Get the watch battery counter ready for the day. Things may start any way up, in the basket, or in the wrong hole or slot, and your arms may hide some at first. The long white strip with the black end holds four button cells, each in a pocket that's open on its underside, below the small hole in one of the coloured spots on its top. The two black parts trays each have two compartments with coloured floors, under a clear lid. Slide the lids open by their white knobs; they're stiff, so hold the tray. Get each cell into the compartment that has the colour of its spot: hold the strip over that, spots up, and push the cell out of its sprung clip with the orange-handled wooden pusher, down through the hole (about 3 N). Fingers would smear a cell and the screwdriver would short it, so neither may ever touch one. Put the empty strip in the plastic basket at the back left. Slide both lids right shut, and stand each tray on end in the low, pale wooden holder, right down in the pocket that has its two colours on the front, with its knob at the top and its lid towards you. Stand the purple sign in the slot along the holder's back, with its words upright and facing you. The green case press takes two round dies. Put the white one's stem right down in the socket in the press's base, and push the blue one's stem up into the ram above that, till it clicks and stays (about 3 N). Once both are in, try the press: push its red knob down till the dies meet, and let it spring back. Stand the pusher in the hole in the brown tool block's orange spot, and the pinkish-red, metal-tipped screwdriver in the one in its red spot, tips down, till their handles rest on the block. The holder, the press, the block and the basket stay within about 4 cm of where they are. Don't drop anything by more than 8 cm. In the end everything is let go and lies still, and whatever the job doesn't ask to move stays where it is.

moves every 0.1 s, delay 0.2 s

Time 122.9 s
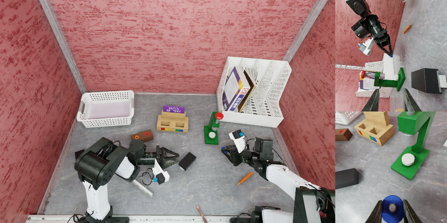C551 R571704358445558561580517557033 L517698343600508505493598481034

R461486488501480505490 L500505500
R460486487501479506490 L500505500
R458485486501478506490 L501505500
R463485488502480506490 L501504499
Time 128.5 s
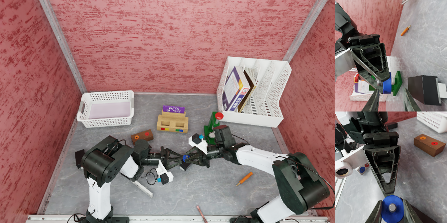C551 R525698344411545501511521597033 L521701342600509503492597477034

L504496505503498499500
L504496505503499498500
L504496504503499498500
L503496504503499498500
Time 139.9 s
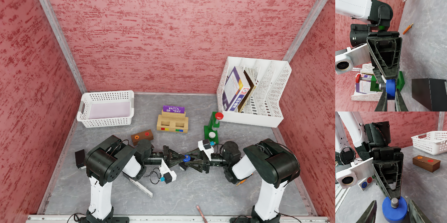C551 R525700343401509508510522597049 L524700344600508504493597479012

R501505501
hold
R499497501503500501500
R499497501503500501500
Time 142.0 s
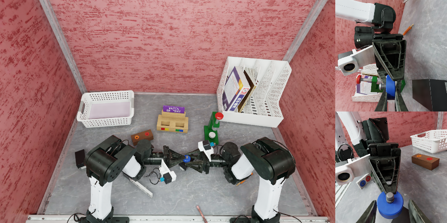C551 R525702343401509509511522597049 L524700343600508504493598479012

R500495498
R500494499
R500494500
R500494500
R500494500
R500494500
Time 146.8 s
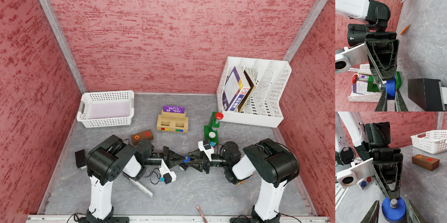C551 R525700343401510509511522597042 L524702343599510503491597477012

L500493500
L500494500
L500494500
L500495499
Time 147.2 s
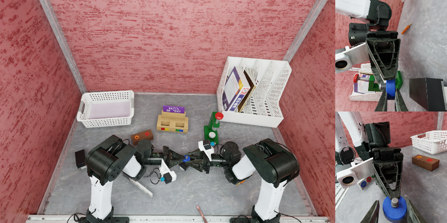C551 R525700343401510509511522597042 L524702344599509504492597478012

L500495499
L500495499
L500495499
L500495499
L500495499
L500495499
L500496499
hold
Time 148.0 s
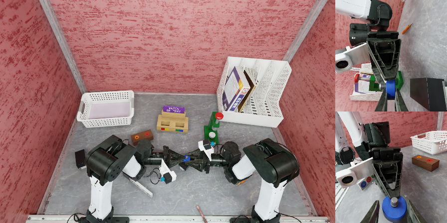C551 R525700343401510509511522597042 L524701344600509505493597478012

hold
hold
hold
R500501500500500500460
R500501500500500500460
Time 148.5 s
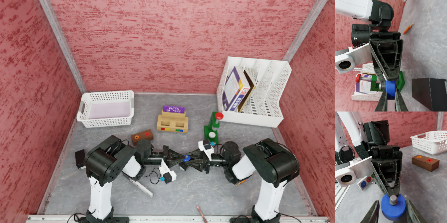C551 R525700343401510509511522597042 L524700344600508505493597479012

R500501499500500500468
R500501499500500500468
R500501499500500500468
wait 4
L500501500500500500520
L500501500500500500520
L500501500500500500516
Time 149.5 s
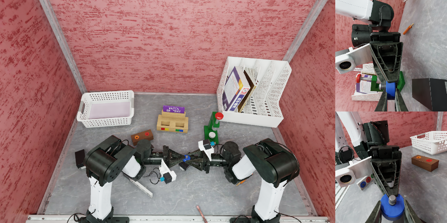C551 R525700343401510509511521597033 L524700344600508505493597479013

R500502499
R500503499
R500502499
R501502499 L485501499
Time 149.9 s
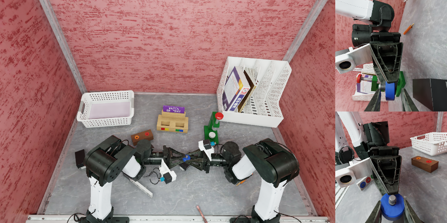C551 R525700343401509509511520597033 L524700344600508505494598479030

R501502499 L470499498
R501502499 L473498498
R508503508499507499490 L484494499
R517504518499514497490 L496496497502503500500
R518504524500521496490 L499499496502503500500
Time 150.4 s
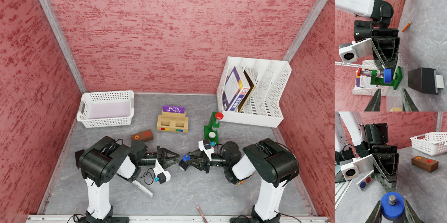C551 R525700343401509509511520597033 L517700344599508507494597477030

R516502527502525496490 L499499497501503500500
R514499526505527496490 L499500497
R514498526506528495490 L499500498
R516494527508529496490
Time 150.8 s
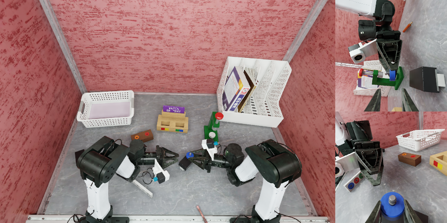C551 R530703348405514528530522593033 L517700344600508506494597478030

R518490529509529496490
R522490529509530496490
R525488529509531496490
R527488527509531496490
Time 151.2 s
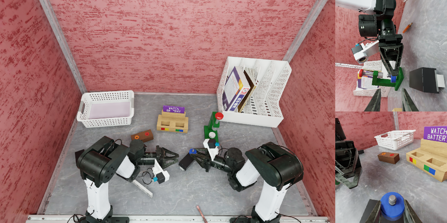C551 R535705355417518552555518582033 L517700343600508505494597478030

R529488526508531497490
R530490526507531497490
R530492526506531497490
R529494527504532497490
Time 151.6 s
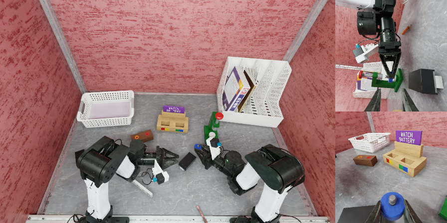C551 R541705361436520574576512564033 L517700343600508504493597478030

R528498528503532498490 L500498502
R529501530502532498490 L500498502
R530505531500532497490 L500498501
R537508525500532496490
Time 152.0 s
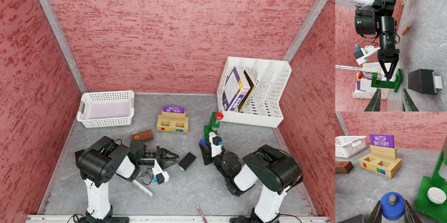C551 R548705368459520589591506540033 L517700343600508503493597478030

R540509519500531495490
R532509511499524496490
R527507511500520497490
R522503514502517498490
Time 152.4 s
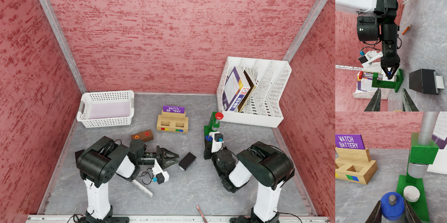C551 R557709375487521597599502513033 L517700343600508503493597479030

R515502512502513498490
R510499514503509499490
R506495515504507500490
R503495517504505501490
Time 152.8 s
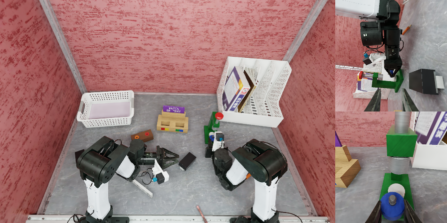C551 R563711378502522598600499499033 L517700343600508503493597479030

R503494513504504501490
R504494512503504500490
R504494512503503500490
R504494513503503500490
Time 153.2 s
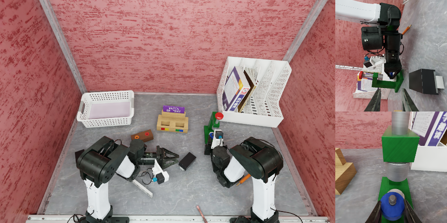C551 R563712382505520598600499495033 L517700343600508503493597479030

R504496513503503500490
R502497512503503500490
R502496510503502500490
R502494508503502500490
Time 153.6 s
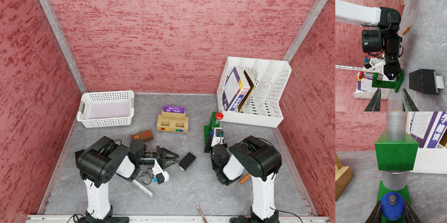C551 R564712384507519598600500493033 L517700343600508503493597479030

R503493506503502500490
R502493505503502500490
R501494504503502499490
R502494504
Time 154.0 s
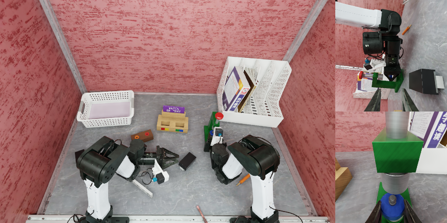C551 R564712386507519598600500492033 L517700343600508503493597479030

R501494504
R501494504
R501493504
R500494504
